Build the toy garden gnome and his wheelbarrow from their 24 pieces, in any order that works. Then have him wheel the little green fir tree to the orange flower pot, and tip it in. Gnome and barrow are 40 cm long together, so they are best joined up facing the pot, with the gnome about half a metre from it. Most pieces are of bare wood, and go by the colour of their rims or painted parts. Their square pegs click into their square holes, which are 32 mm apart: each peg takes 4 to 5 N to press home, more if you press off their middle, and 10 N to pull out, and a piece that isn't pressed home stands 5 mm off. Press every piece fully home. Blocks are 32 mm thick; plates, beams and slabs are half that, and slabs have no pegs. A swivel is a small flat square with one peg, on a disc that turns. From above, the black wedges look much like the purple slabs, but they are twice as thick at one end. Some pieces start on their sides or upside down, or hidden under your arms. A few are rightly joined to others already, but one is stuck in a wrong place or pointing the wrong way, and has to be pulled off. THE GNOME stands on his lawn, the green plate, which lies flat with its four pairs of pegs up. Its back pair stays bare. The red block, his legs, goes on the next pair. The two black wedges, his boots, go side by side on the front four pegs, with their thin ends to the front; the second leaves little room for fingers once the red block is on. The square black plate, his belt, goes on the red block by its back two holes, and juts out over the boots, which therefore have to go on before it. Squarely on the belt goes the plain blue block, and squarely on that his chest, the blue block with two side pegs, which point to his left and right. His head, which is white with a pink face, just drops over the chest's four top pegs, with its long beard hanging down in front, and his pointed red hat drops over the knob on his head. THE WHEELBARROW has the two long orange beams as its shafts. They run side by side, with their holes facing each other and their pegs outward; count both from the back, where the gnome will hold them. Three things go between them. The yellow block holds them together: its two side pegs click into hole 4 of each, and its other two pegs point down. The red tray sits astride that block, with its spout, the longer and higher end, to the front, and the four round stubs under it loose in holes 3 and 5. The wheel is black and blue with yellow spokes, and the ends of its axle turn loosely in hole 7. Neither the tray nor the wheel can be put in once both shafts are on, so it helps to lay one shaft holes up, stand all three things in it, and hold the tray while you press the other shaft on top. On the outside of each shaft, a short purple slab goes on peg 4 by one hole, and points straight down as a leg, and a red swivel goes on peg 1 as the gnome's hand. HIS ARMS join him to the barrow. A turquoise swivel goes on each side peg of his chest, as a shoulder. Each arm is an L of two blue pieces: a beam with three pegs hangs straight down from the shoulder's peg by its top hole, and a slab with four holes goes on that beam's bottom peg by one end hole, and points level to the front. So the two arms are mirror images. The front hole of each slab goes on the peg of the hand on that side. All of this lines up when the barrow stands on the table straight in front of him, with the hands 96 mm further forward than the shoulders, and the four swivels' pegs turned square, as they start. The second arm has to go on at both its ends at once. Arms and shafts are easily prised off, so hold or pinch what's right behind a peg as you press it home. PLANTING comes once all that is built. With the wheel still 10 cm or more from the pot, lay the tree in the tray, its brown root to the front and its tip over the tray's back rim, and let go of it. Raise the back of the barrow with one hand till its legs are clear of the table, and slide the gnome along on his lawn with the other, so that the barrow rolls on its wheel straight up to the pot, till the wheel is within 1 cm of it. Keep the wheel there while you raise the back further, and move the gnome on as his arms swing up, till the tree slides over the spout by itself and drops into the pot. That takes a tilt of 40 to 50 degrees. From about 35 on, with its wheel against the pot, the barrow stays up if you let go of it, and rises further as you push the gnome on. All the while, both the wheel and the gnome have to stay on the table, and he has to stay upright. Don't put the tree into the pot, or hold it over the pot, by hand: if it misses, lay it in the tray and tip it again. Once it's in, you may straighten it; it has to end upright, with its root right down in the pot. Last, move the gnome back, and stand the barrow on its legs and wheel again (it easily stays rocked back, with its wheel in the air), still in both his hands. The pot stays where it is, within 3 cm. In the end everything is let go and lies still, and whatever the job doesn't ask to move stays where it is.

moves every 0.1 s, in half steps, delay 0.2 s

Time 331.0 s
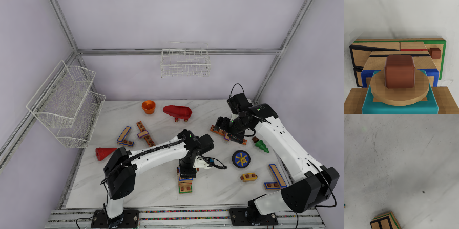C549 R566663362482594530588529462087 L522689327500600498503498400063

L494510499
L494510499
L494510499
L494510499
L494510499
L496508499
L496506501
L496504501
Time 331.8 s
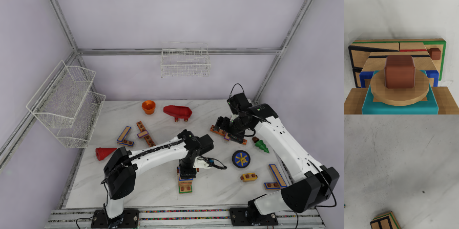C549 R566663362482594530588529462087 L522690327500600498503498400063

hold
hold
hold
hold
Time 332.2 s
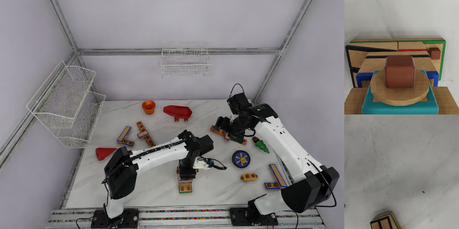C549 R566663362482594530588529462087 L522690327500600497503497400063

L498504502
L498508502
L498506502
L500504500
hold
